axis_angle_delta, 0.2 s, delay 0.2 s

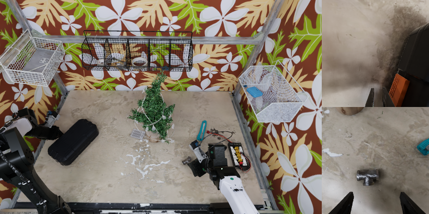R 240 -244 63, 54 30 -79, 52 -85 3, 71. L 395 465 40, 39 -23 -89, -17 -97 17, 9. Camera -104 -75 877, 64 0 -77, 0 -100 0

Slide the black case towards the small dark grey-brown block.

right position: -0.6 1.0 0.0; rotation: 0.11 0.44 0.89 4.3; gripper: 7.0
left position: -2.9 -1.5 0.5; rotation: -0.45 0.29 -0.85 2.1; gripper: 0.8
